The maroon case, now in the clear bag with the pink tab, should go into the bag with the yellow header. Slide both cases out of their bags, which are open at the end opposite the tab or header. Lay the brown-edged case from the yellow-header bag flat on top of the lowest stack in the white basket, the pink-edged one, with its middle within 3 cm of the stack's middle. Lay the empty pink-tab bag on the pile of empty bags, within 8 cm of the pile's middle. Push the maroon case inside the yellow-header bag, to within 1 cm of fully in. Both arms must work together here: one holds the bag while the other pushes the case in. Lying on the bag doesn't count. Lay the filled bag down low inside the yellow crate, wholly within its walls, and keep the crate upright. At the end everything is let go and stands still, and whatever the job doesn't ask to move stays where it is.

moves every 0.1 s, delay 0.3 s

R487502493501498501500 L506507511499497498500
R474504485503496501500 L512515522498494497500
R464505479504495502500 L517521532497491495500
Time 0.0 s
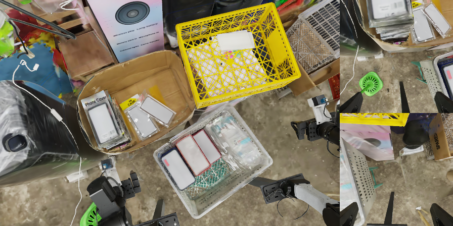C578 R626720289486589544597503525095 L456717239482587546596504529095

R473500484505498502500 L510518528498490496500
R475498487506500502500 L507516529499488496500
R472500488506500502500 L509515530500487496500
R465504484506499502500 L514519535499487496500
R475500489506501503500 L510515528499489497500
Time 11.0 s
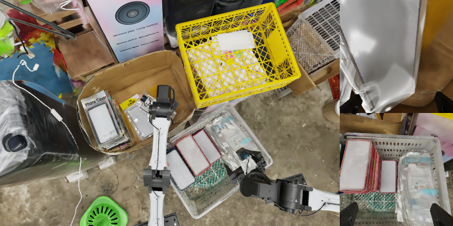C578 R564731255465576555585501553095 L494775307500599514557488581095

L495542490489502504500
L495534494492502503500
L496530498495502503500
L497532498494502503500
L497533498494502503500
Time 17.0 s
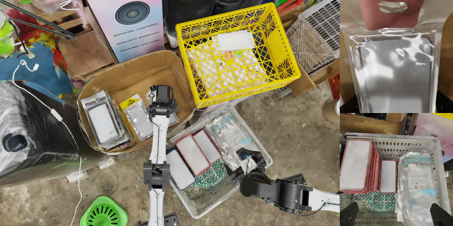C578 R564731255465576555585501553095 L491788315493597522592497539093

L495504513504496506500
L496511510502496505500
L496515509501497505500
L495520508500497505500
L494524508499497505500
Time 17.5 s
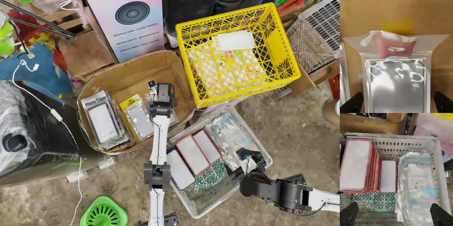C578 R564731255465576555585501553095 L488783321485594532591500542093

L494526508498497505500
L495525506498497504500
L497524501497497504500
L498524497495498503500
L498524497495498503500
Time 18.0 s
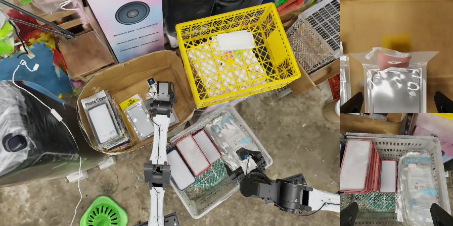C578 R564731255465576555585501553095 L487782325483592536590500543093

L498524497495498503500
L499525496495498503500
L498524495495498502500
L499515496497498501500
L501506498
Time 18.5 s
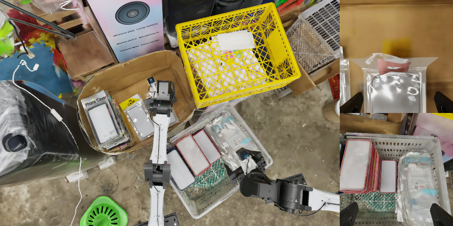C578 R564731255465576555585501553095 L486782326482591537590500544093

L501502499
L502502499
L502502499
L502501499
L502498502
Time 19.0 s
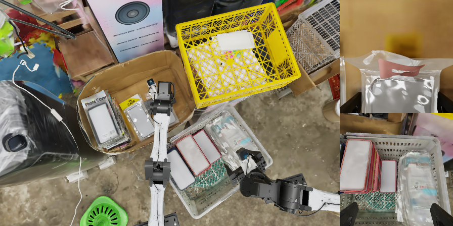C578 R564731255465576555585501553095 L485787325479592533589504546093

L502497502
L502497502
L501497502
L501497501
L500497501
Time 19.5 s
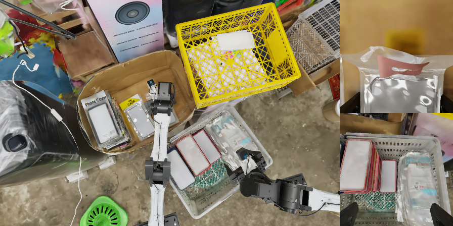C578 R564731255465576555585501553095 L485789324479592532589504546093

L500497501
L500497500500500500491
L500497500500500500491
L500497500500500500482
L500497500500500500482
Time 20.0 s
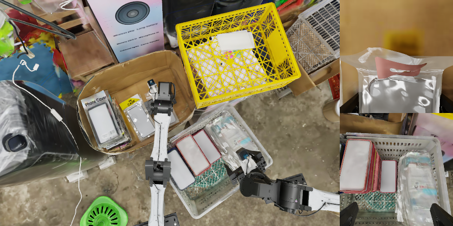C578 R564731255465576555585501553095 L485789324479592532589504546092

L500497500500500500482
L500498501500500500482
L500499501500500500491
L500501500500500500491
R485503498503499502491 L500495498501500501491
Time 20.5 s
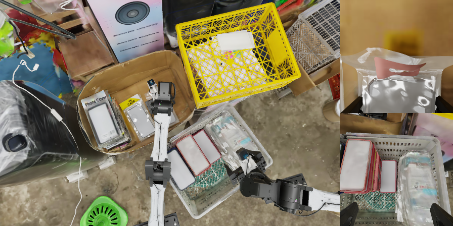C578 R564731255465576555585501553095 L485788324479592533589504546081

R470506496506498504491 L499485498502500502490
R463507495508498506482 L499475499504500503490
R457508497510498508482 L498457504508500503490
R456507499511500509482 L497447504510500504490
R458505500511500509482 L496445503510500504490
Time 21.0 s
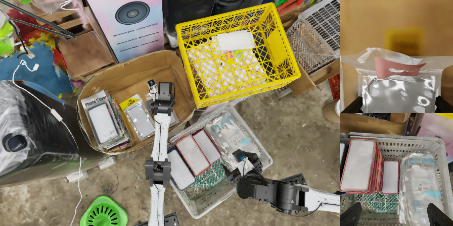C578 R560732253463575555584501555083 L486788324479593531589505545081

R456505500511500510482 L493443501510499504490
R456505500512500510484 L492445497509499504490
R458504500512500510491 L491451495507499504490
R463503499511499509500 L490448493508500504490
R468501500510500508500 L488443492509500503490
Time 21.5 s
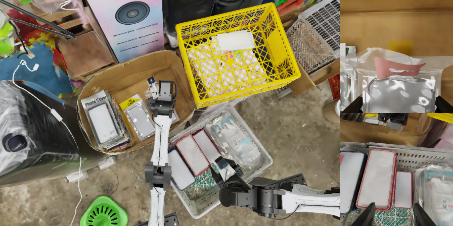C578 R545736251457568559582501558051 L486778325477589538589504546081

R477499501508500507500 L489448493508500503490
R477500501508500506500 L488443495510499503490
R476500500508500506500 L487443493510499503490
R479502500507500505500 L487449493509499503490
R486501500505500503500 L483445491509499503490
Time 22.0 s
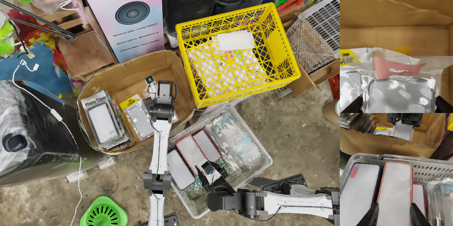C578 R531739250450557565580502560042 L484763323475586544589502546081

R493497501504501503500 L477446488508498504490
R496495502503501503500 L475444487508498504490
R497496501503501503500 L476439487510498504490
R497497501503501502500 L479433488513498504490
R498497501503501502500 L482430487514499504490
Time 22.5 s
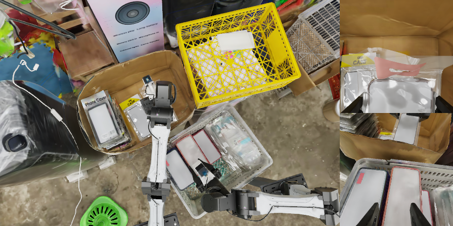C578 R526741249447553566579502561042 L482750320473583549588501547081

L483433480511498503490
L483438473508497503490
R501503501 L485452475505497503490
R501504500 L495463467503496502490
R501504500 L504471462501494501490
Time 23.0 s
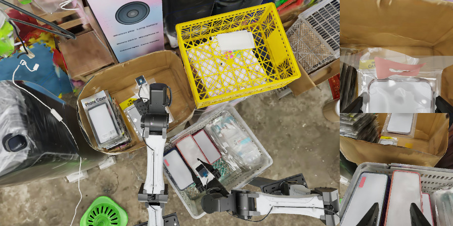C578 R525739250446550568579503561042 L478733316471577556588498548081

R500502499 L512481458499493500490
L519484461500492498490
L523493462499492498490
L521497463498491498490
L518499465497491498490
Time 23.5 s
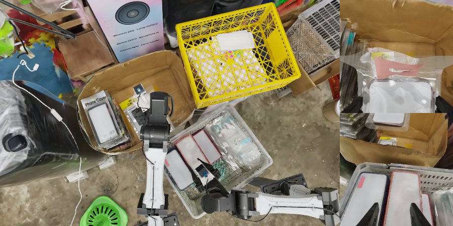C578 R525740250447550568580502560042 L479725304468578553586500552081

L514497470498491498490
L510497473499491499490
L503495480500493500490
L501494482500494500490
L501493485500494501490
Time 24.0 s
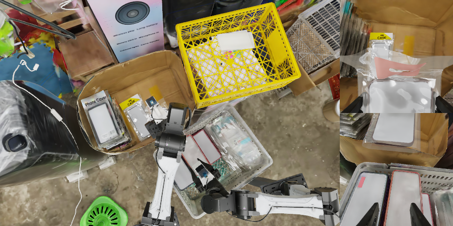C578 R525740250447550568580502560042 L490727293467583546583501556081

L501494484500495501490
L502494485500496501490
L501494487501496501490
L500494487501496501490
L500494487500496501490
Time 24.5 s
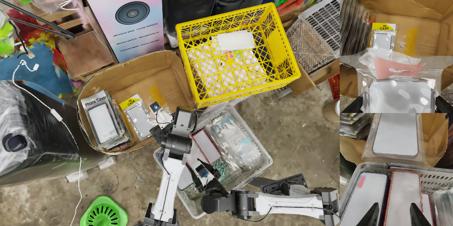C578 R525740250447550568580502560042 L494729289466585541580503560081

L500493487501496501490
L497492489501497501490
L496491492502497501490
L494490493502498501490
L494490493502498501490
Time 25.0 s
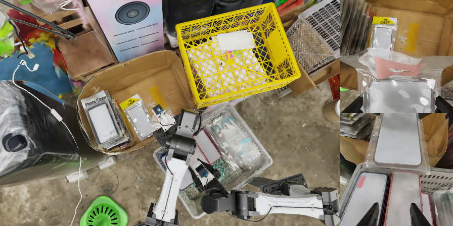C578 R525740250447550568580502560042 L496731286465586538579505562081

L494490494502498502490
L494490494503498502490
L495490495503499501490
L497492496
L499496500
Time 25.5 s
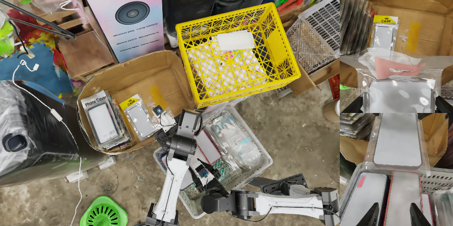C578 R525740250447550568580502560042 L496731285464586537578505563081

L499501502
L500504502
L501504503
L500503503
L501501503
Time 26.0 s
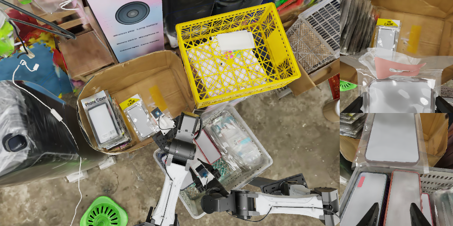C578 R525740250447550568580502560042 L495728283464585539577504563081

L500501502
L500502502
L500502501
L500502501
L500502500
